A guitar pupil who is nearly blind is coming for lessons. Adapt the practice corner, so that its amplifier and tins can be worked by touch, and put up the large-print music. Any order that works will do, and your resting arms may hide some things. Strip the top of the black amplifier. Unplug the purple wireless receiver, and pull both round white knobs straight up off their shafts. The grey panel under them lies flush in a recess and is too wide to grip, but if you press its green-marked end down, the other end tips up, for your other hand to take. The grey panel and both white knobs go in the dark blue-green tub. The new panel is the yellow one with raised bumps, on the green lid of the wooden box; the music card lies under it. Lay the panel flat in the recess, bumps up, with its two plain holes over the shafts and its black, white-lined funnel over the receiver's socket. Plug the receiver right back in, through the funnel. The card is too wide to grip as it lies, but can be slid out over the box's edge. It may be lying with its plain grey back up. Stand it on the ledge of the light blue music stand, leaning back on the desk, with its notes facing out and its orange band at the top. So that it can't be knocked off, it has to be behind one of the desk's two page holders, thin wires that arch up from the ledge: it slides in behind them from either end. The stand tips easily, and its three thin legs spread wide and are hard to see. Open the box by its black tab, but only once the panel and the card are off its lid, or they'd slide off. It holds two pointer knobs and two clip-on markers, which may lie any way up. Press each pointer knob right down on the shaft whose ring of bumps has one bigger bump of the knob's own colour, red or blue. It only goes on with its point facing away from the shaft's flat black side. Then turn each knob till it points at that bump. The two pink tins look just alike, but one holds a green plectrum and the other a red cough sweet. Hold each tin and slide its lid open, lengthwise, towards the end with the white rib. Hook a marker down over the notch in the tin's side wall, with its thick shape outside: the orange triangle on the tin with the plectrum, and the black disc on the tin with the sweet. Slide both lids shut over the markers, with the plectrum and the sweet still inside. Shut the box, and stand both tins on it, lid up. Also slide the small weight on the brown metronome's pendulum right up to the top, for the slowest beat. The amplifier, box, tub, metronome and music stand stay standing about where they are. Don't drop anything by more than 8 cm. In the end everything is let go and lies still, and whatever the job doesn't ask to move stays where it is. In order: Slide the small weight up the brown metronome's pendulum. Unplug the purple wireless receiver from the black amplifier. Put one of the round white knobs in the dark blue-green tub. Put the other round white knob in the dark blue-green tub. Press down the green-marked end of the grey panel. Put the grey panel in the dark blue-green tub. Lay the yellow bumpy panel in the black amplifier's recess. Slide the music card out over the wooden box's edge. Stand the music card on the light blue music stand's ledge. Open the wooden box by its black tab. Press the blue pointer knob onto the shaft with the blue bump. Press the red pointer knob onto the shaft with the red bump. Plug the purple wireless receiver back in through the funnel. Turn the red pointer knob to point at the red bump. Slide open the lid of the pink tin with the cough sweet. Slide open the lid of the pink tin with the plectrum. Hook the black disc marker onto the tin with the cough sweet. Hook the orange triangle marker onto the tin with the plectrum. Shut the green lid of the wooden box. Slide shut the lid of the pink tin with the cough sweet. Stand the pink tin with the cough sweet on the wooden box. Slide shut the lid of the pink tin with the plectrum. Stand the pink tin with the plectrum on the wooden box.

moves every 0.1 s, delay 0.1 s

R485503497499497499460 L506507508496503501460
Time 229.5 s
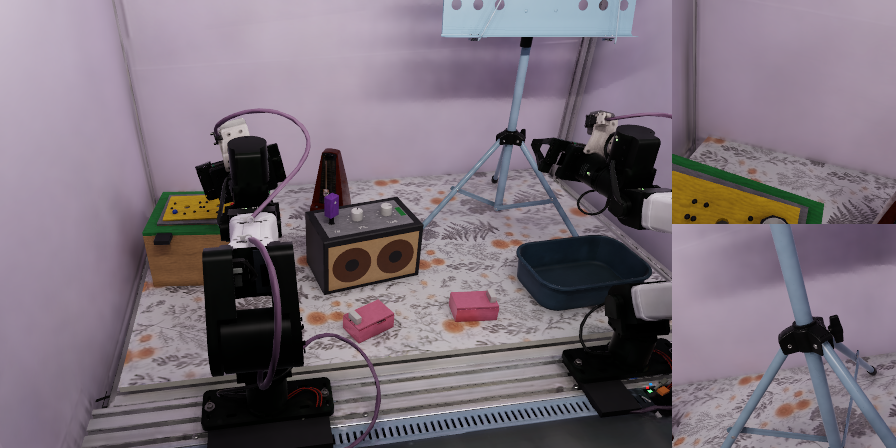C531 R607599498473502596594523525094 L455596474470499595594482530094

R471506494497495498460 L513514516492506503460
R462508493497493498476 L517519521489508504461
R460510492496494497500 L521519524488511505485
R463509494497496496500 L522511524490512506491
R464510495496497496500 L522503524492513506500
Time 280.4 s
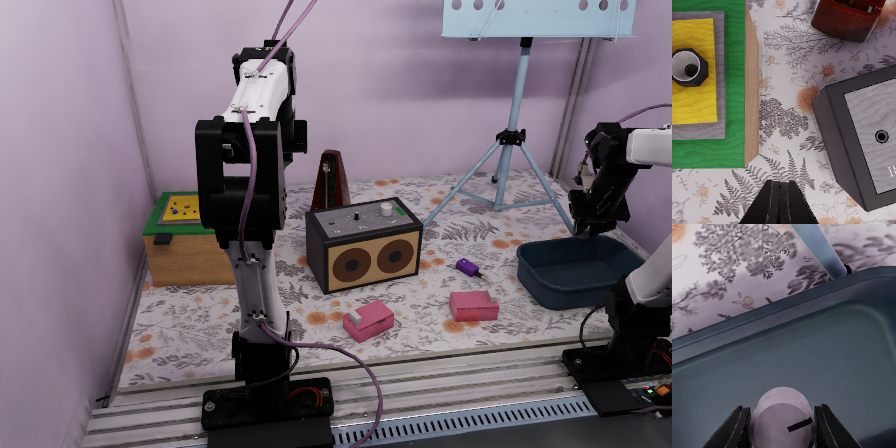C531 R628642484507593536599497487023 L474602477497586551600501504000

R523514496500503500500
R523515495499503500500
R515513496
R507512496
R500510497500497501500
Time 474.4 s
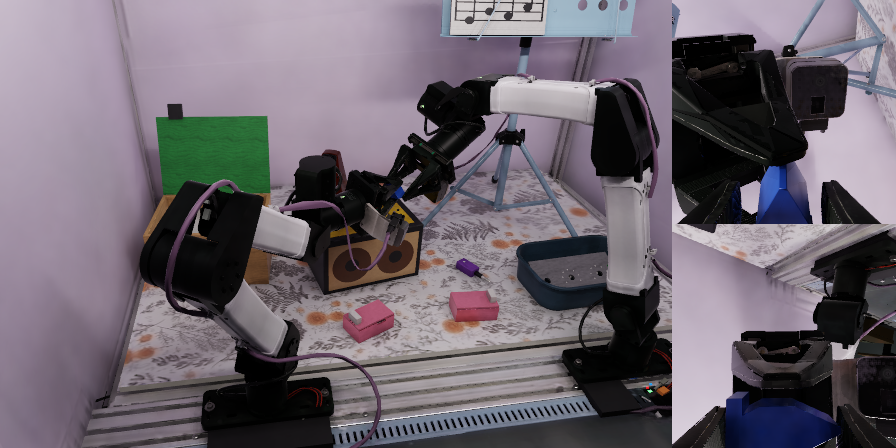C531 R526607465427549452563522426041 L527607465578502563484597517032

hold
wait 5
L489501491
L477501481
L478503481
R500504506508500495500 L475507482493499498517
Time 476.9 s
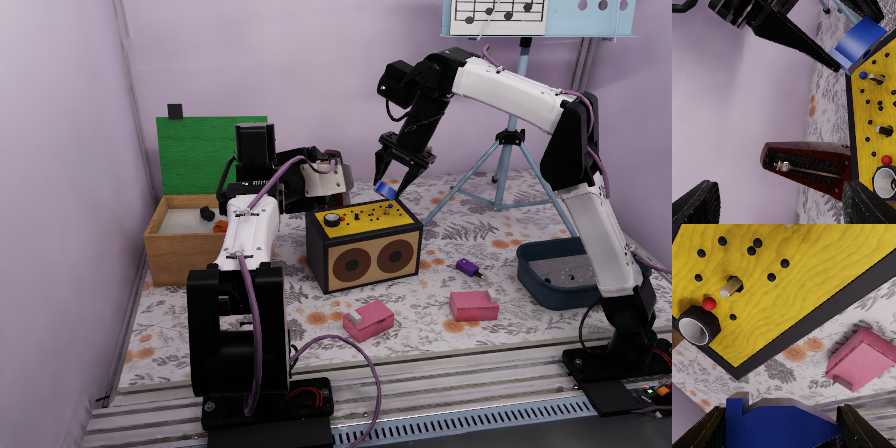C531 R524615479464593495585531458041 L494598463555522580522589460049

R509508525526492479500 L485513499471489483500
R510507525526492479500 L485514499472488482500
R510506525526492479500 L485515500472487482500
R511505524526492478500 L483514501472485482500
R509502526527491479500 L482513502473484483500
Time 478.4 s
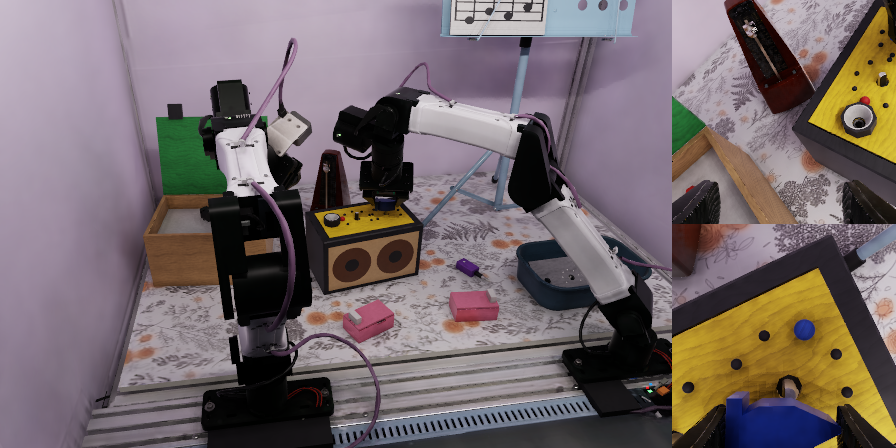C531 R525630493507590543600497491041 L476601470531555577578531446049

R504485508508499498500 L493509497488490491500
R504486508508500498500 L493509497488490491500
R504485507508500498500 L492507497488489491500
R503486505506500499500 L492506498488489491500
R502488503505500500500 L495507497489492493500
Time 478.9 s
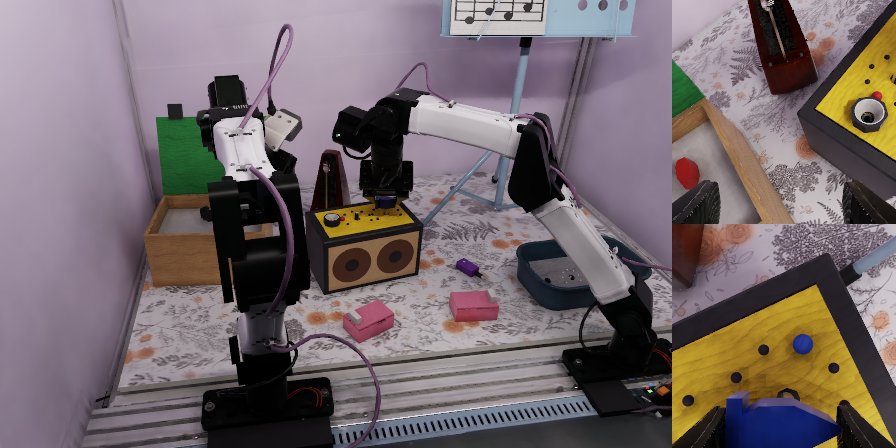C531 R526629494509588547599495491041 L473602472527560575586520453049

R501490502503500501500 L497507495491494494500
R500493501 L499506494493496496500
L500506494495497496500
R499503500 L501505494495498496500
R499504499 L501504494496498497500
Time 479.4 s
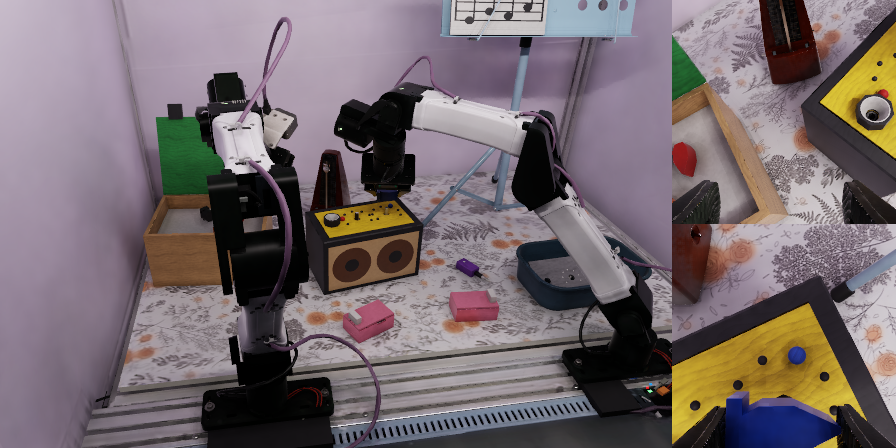C531 R526625495508586551600496491041 L472603472525563573589515456049

R499503499 L501504495496499497500
R499503499 L501502497498499498500
R499504499
R499503499
R499503499
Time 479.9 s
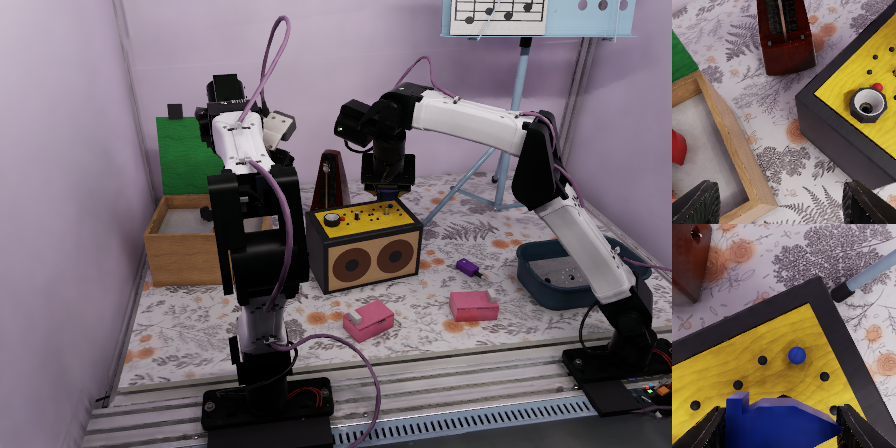C531 R526625495508586551600496491041 L472604471525565571590511458049

R499503499
R499503500
R499503499
R499503500
R499503500
R499503500
R499503500
R499503500
R499503500
R499502500
R500502500
R500502500
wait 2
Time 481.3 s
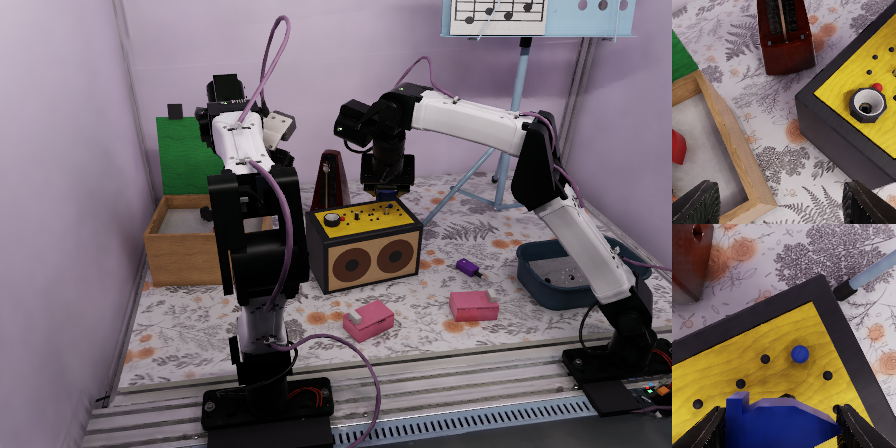C531 R526625495508586550600496491041 L472604471525565571590511458049

R501504500
R502507500
R502508500
R503509499500501499500
R502505500
R502502500
R502500500
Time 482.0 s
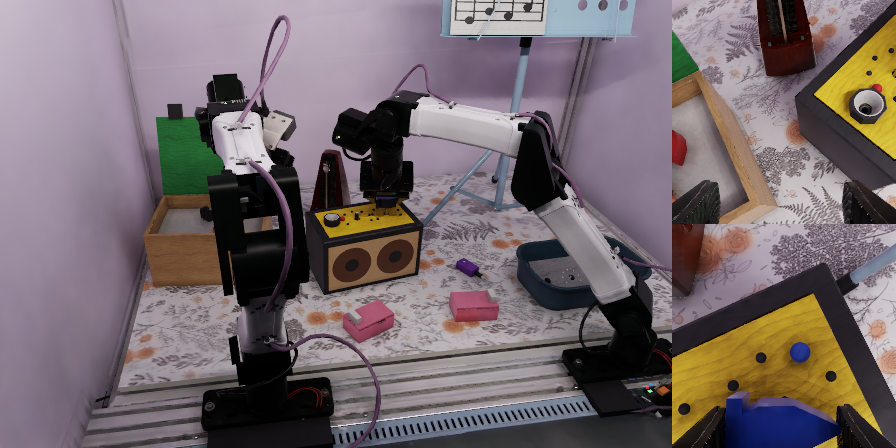C531 R526630495510586550599494491041 L472604471525565572590511458049

R502497499
R502497499
R503497499
R503497499
R502497500
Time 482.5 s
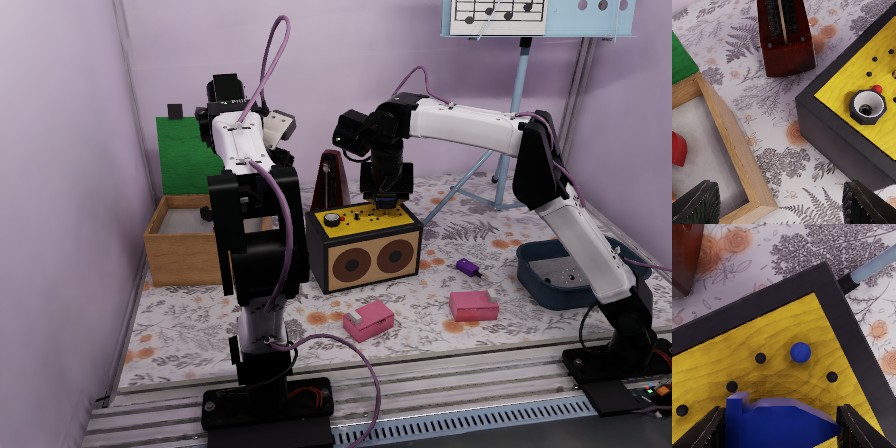C531 R526630495509586550599495491041 L472604471526565572590511458049

R502497500
R502497499
R502497500
R502497500
R502497499
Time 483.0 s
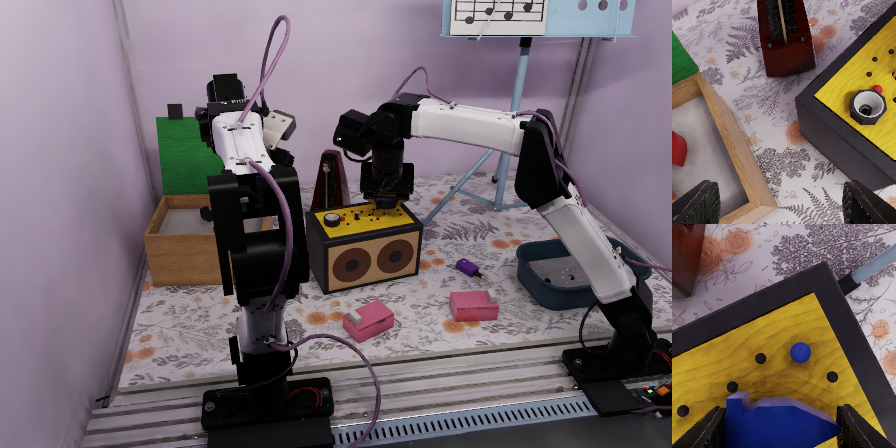C531 R526630495509586550599495491041 L472604471526565572590512458049

R502497500
R502497500
R502497500
R502497499
R502498500
R501497500
R500497500
hold
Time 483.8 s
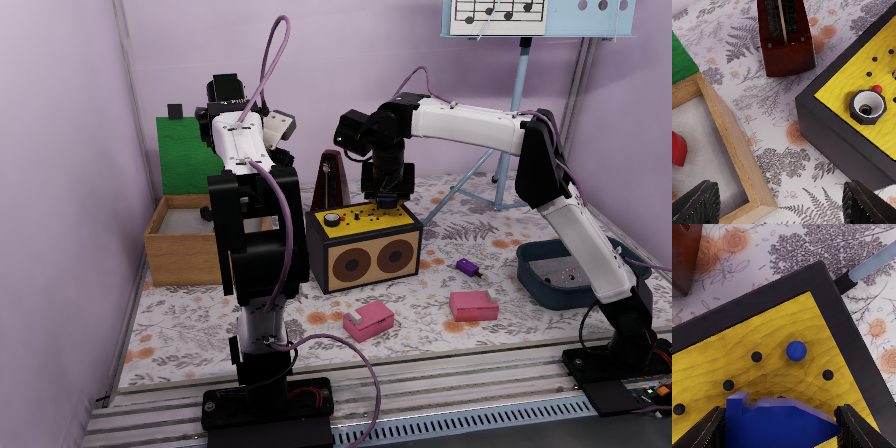C531 R527630495509586550599495491041 L472604471526565572590511458049

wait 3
R499501501
R499503501500500499500
R499504501
R499505501
R499507501499500498500
R499510502
R499512502499501499500
R498515502500501500500
R498515502
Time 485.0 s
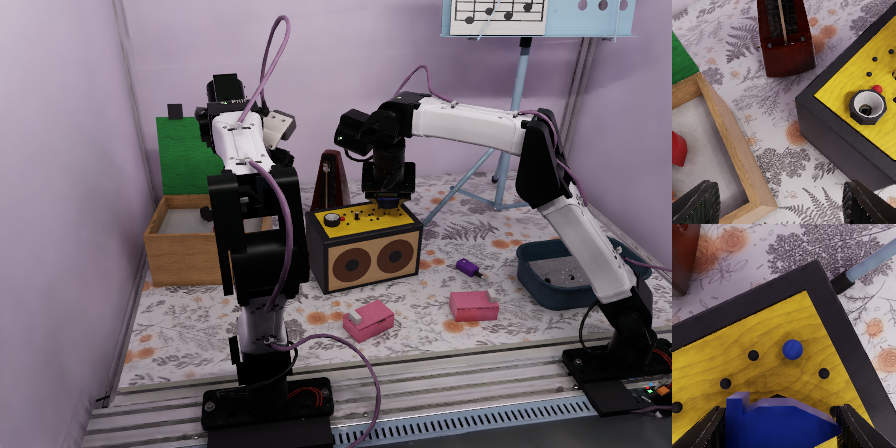C531 R527630494510586550599494490041 L472604471526565572590512458049

R498515502
R499513501
R499511501
R499512501
R499512501
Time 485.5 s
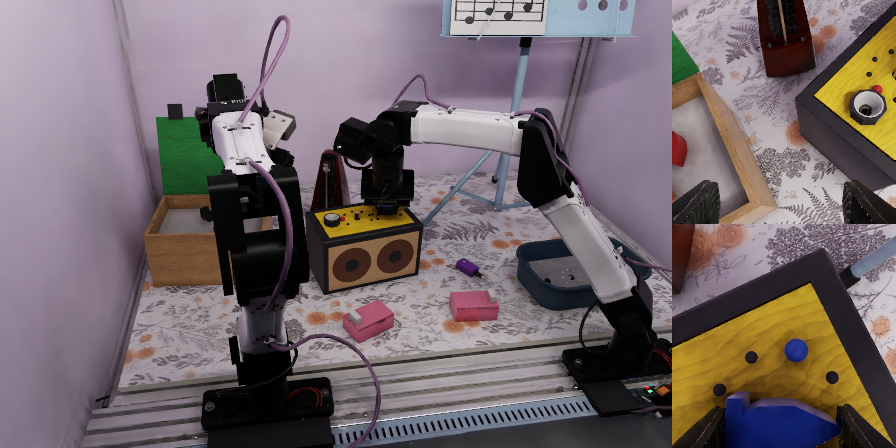C531 R527633495510586550599495490041 L472604471526565572590511458049

R499513501
R499513501
R499513501
R499510501
R499507501
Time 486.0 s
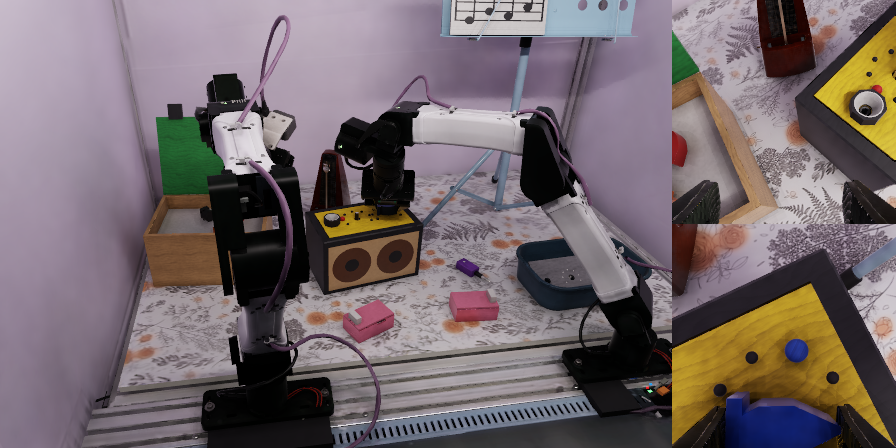C531 R527633495509586551599496490041 L472604471526565572590511458049

R499506501
R499503501
R499500501
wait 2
R499504501
R499505501
R499505501
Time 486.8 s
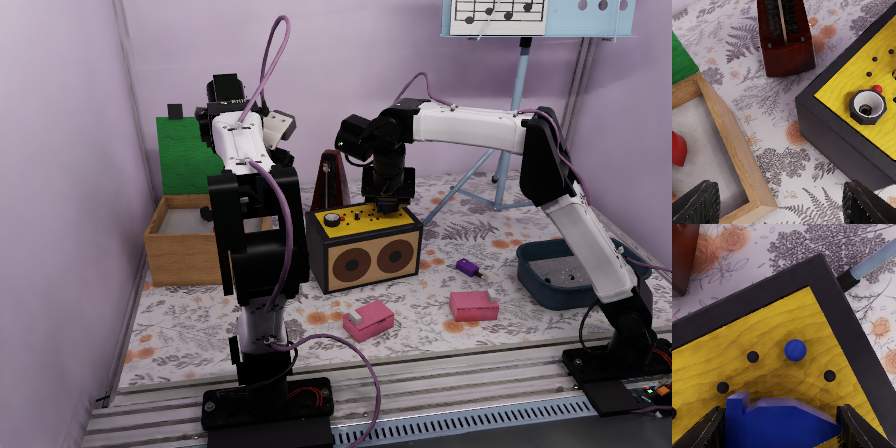C531 R527632495509586550599496490041 L472604471526565572590511458049

R499505501
R499505501
R499505501
R499504501
R499503501
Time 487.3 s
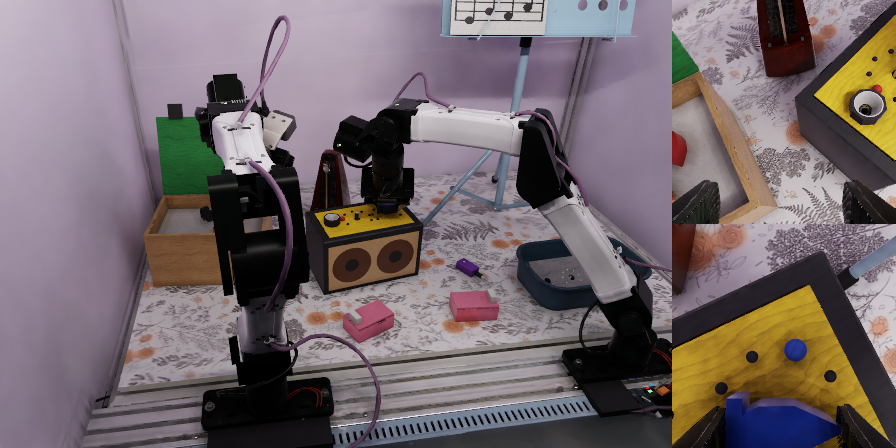C531 R527633495510586550599494490041 L472604471526565572590511458049

hold
hold
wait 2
R499502500501492501500
R500504501500485501500
R500504501500478501500
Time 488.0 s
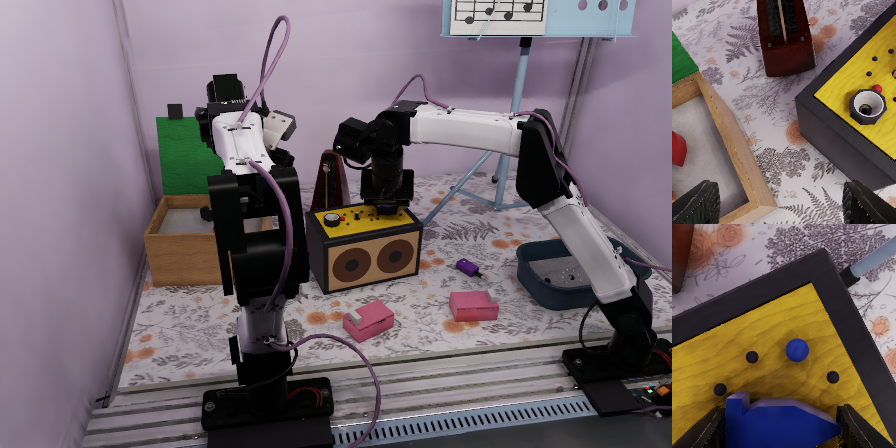C531 R527633495509586550599495491041 L472604471526565572590511458049

R498504500499473500500
R498504499498471499500
R498504499497470499500
R498504499497469499500
R498504499498468499500
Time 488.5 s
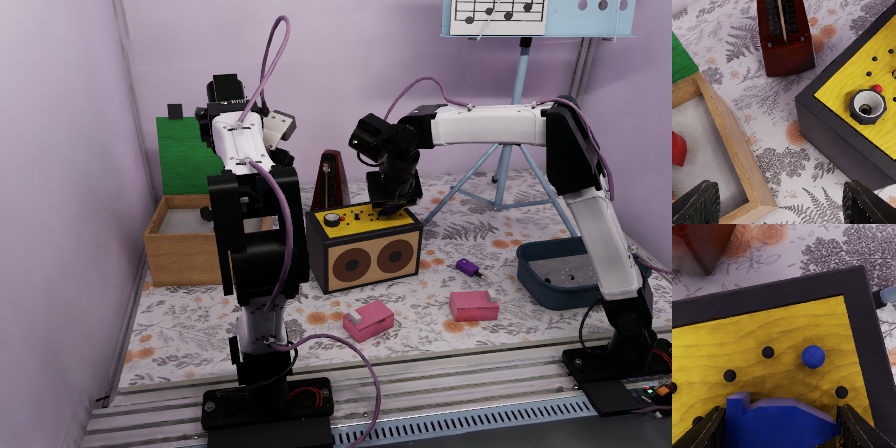C531 R527633495494585552598496518041 L472604471526565572590511458049

R498504499498468499500
R497504499498468499500
R498504499498468499500
R498504498499468499500
R498504498499468500500
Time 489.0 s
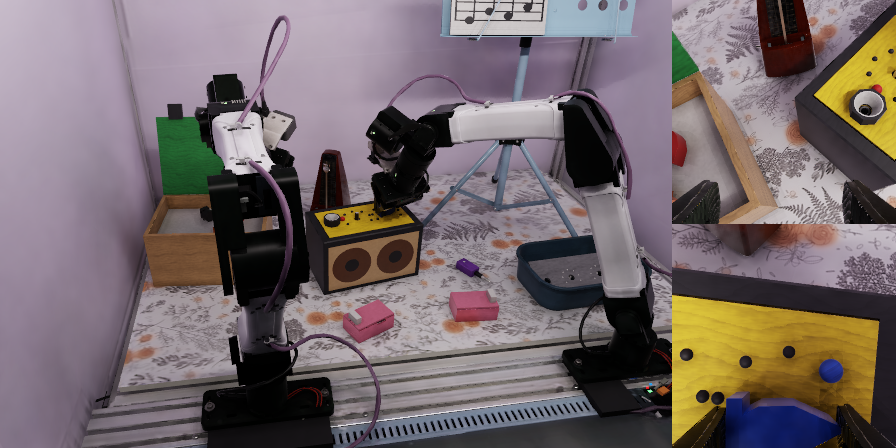C531 R526633495478586546587496549041 L472604471526565572590511458049

R497504498500468500500
R497504498500468500500
R498504498500468500500
R498504498500468500500
R498504498500468501500
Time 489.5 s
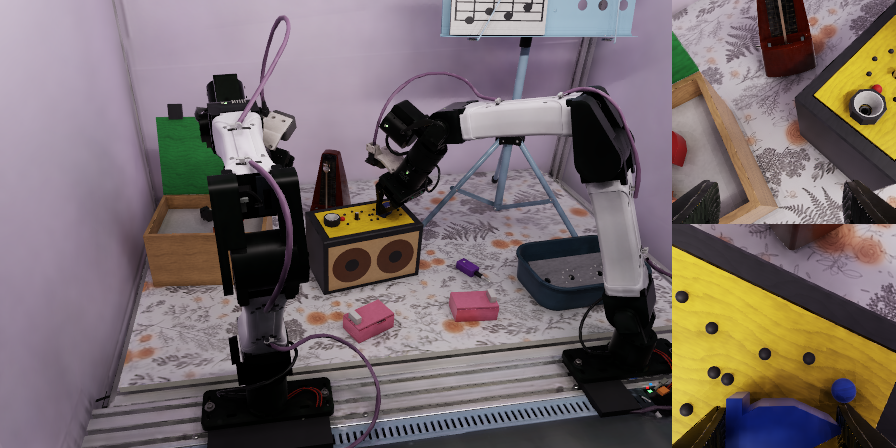C531 R526633495466587535567496574041 L472604471526565572590511458049

R498505498501468501500
R498506498501469501500
R498512498501476501500
R498516498500484500500
R499517499500490500500
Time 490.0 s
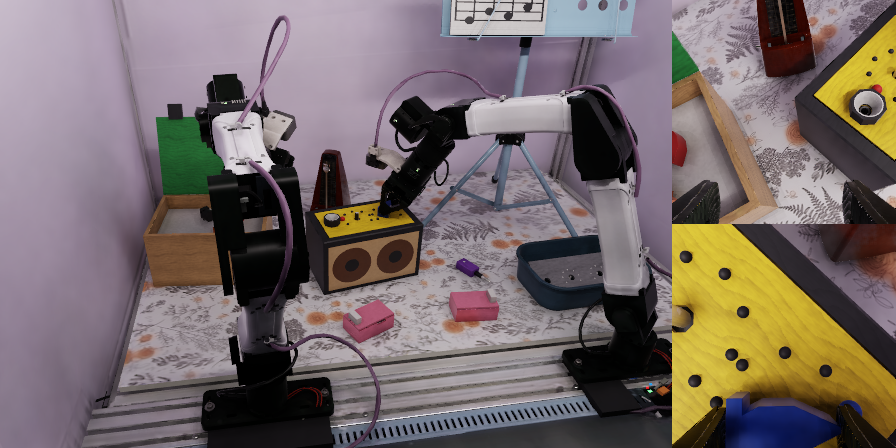C531 R526633495456586524542497591041 L472604471526565572590511458049

R499517499500493500500
R499517499499495500500
R499513499499496500500
R499509499499496500500
R499505499499496500500
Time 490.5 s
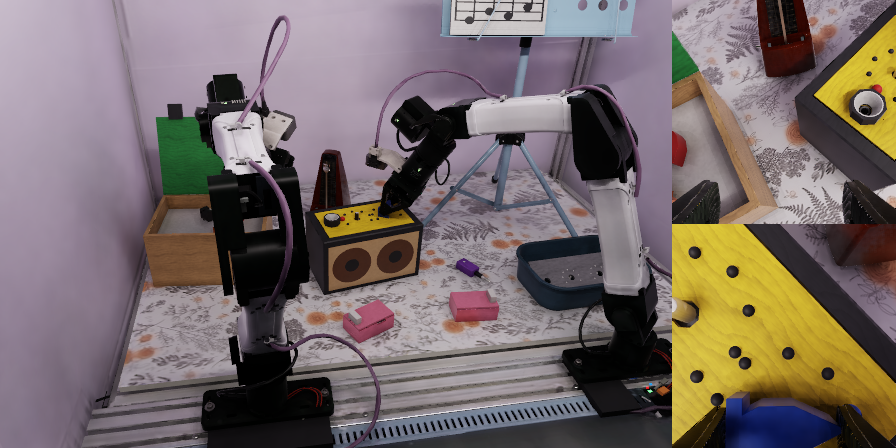C531 R526633495454586522538496592041 L472604471526565572590511458049

R499501499499496500500
R499501499499496500500
R499501499499496500500
R499501499499497500500
R499501499499497500500
R499501499499497500500
R499501499499497500500
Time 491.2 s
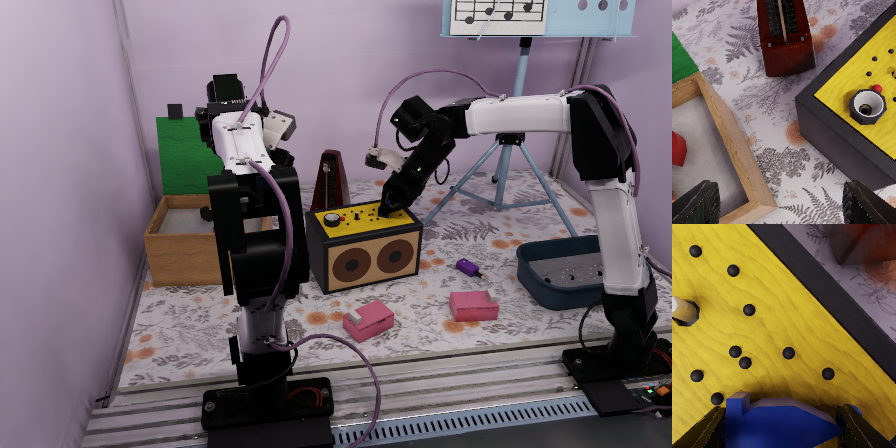C531 R526633495455587522537496593041 L472604471526565572590511458049

hold
hold
hold
hold
hold
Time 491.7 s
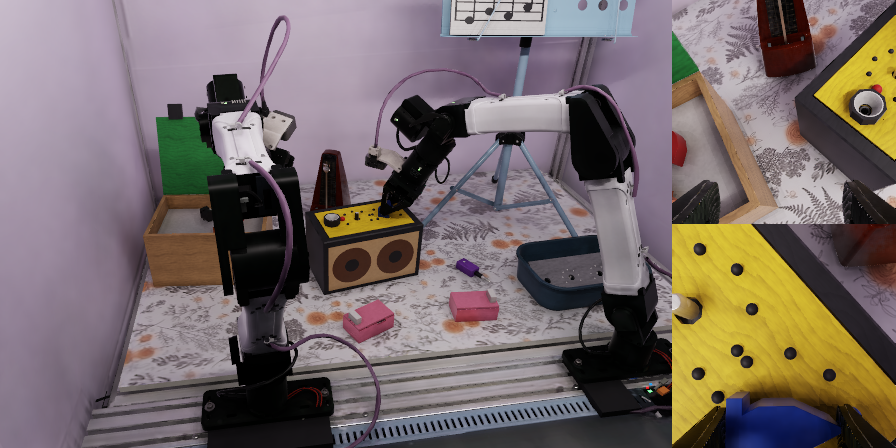C531 R526633495454587520535496593041 L472604471526565572590511458049

hold
R499501499500500500514 L497504503495495497500
R499501499500500500513 L494507507491489493500
R499501499500500501510 L491510511487484490500
L488508512486480490500
L488505512486478490500
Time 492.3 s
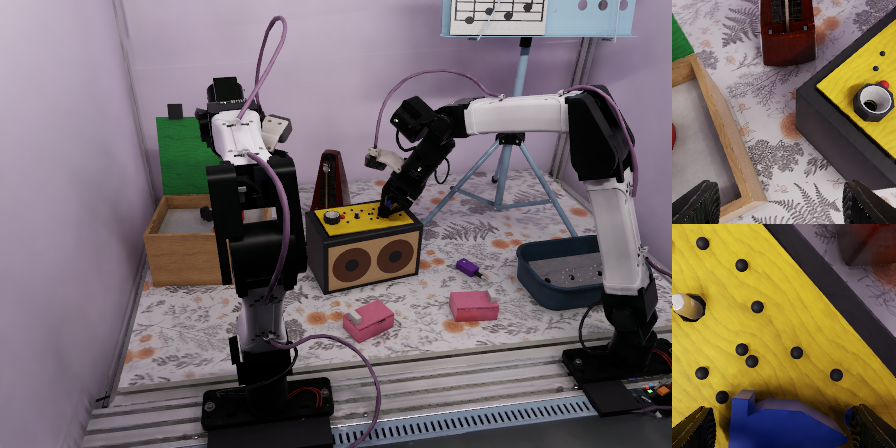C531 R526634494454587519535497594053 L471608473525569568593502464049

L488502511487476491500
R501489501 L487502511486475491500
R501478501 L486505511485475491500
R508469500498503497500 L486506511485474492500
R514462499495506494500 L486506510486474493500
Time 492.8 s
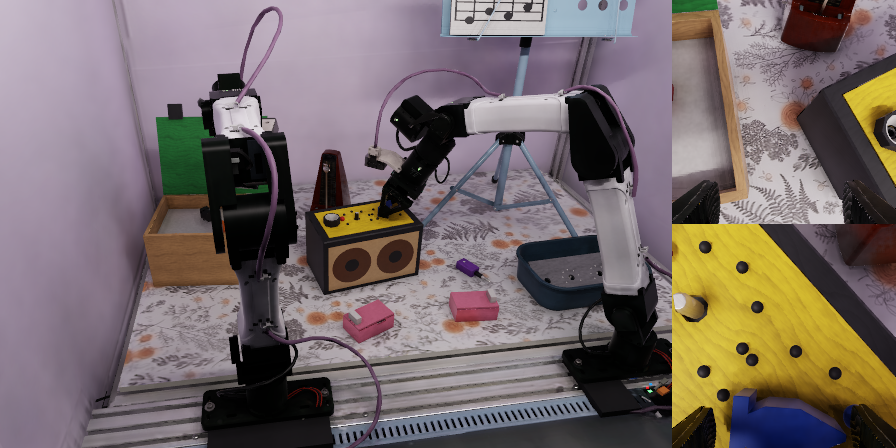C531 R526632494454587519535498594053 L468611478518578560598486488049

R525468497491509490500 L487506510486473494500
R536480494487512485500 L486506510487473494500
R545495492484514481500 L485506510487472495500
R548502490483516479500 L485506510487472495500
R549507488483516479500 L485506510487472496500
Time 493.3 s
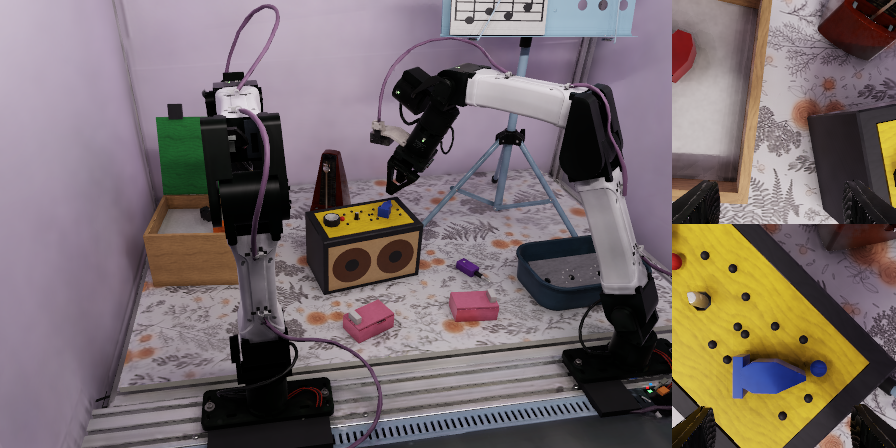C531 R531622495464592515542501591053 L464616483511586551595477519049

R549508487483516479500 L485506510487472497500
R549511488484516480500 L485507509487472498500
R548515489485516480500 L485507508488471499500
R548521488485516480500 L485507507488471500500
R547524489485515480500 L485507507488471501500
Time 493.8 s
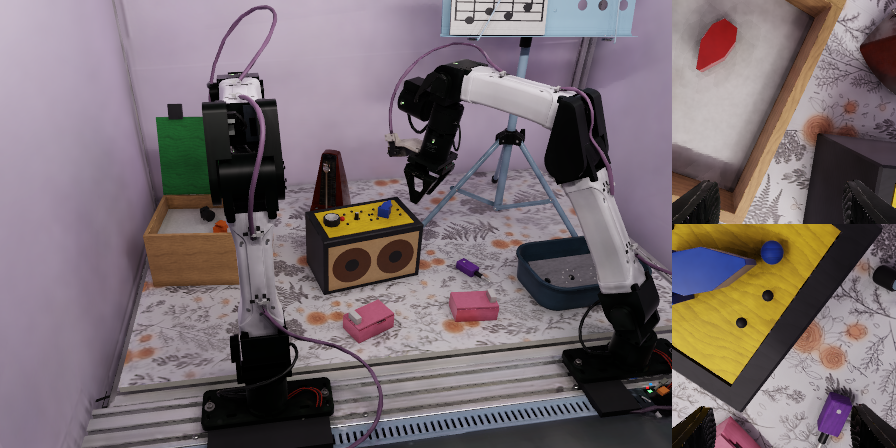C531 R545627493486599502557506582053 L461620488502592539584477549049

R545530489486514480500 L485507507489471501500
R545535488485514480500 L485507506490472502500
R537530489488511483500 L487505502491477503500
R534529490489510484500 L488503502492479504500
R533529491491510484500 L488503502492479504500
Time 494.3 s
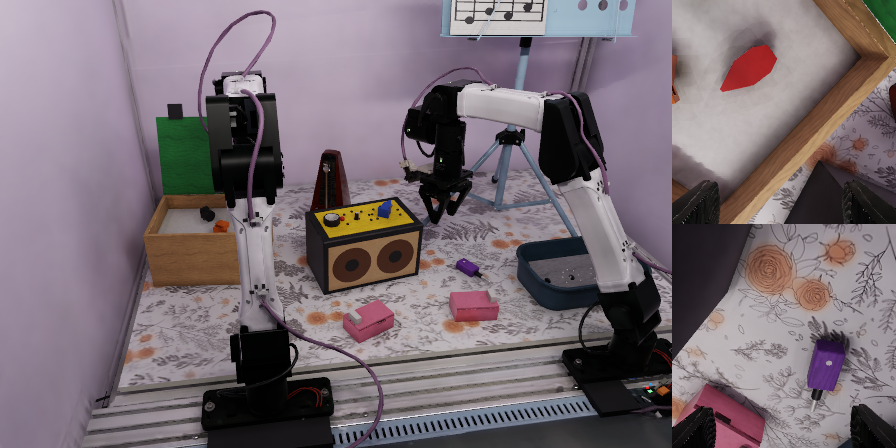C531 R557639492504599488569506572053 L458624493495596528566482573049

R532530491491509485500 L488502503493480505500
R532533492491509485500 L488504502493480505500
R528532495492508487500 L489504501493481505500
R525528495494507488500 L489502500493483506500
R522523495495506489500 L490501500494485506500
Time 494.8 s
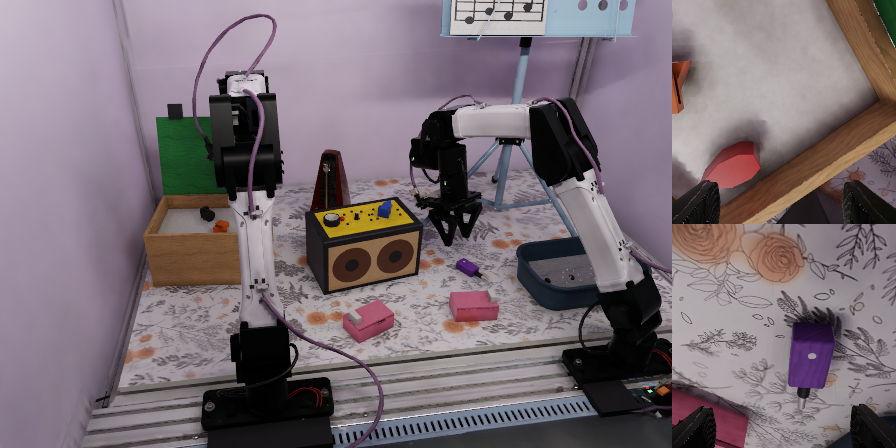C531 R566652490516596476576504565053 L455627497489597521549487586049

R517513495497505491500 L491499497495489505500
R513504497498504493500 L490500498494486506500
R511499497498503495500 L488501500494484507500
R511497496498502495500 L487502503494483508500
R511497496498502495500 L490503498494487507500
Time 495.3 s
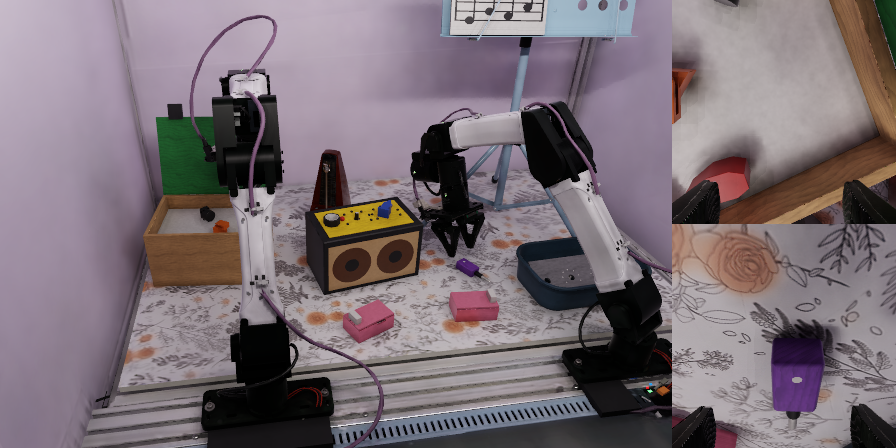C531 R568658490519595474578502563053 L454629500485598515536491593049

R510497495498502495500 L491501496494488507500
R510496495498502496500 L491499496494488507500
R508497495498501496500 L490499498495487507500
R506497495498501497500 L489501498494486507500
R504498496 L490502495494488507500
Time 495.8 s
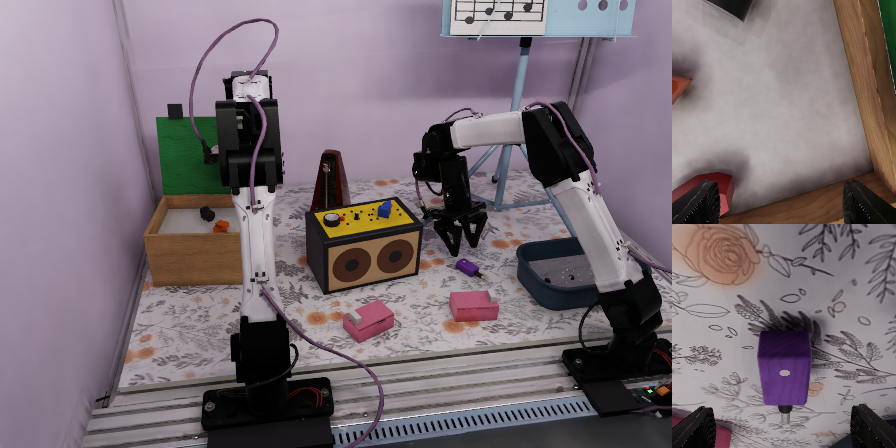C531 R570658490521594473579500561053 L452631502481598510524495597049

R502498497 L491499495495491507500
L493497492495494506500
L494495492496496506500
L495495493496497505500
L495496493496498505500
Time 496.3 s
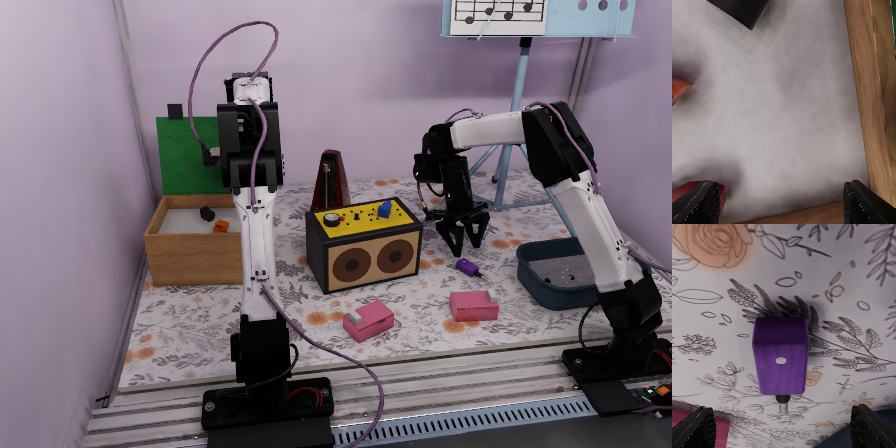C531 R571657489523593472579499561053 L451632503479597507516497599049

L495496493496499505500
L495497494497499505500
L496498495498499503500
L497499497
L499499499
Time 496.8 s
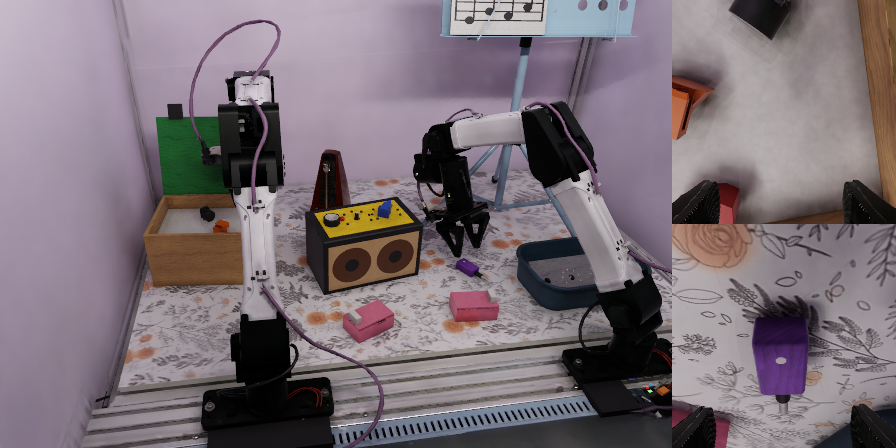C531 R571657489523593472579499561053 L450632501475597503515500599049

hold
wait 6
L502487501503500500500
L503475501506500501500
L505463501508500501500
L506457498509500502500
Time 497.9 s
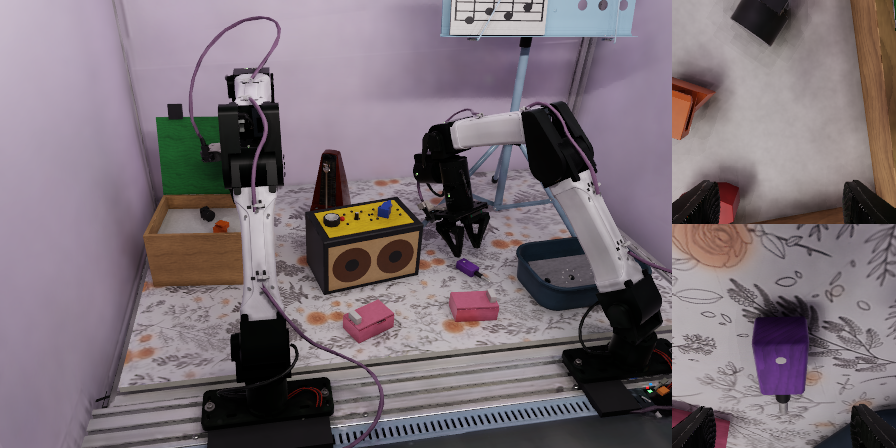C531 R571657489523593472579499561053 L450629502474596505514499599049

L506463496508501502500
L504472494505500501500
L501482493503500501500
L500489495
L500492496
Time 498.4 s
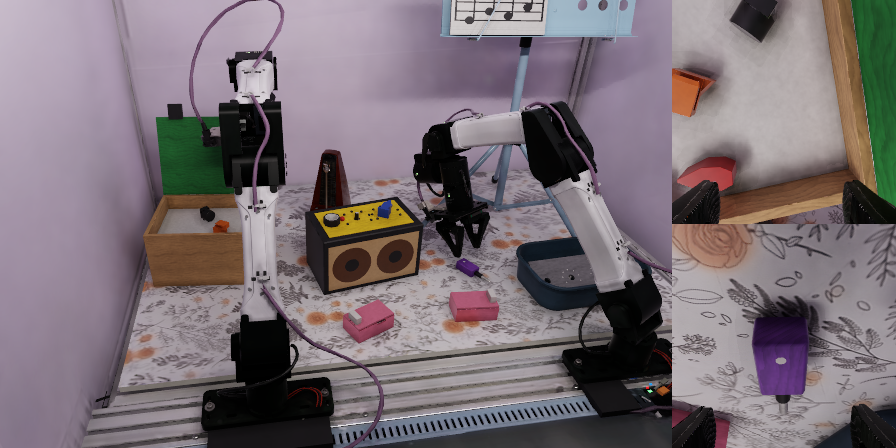C531 R571657489523593472579499561053 L451621502473596511515493599049

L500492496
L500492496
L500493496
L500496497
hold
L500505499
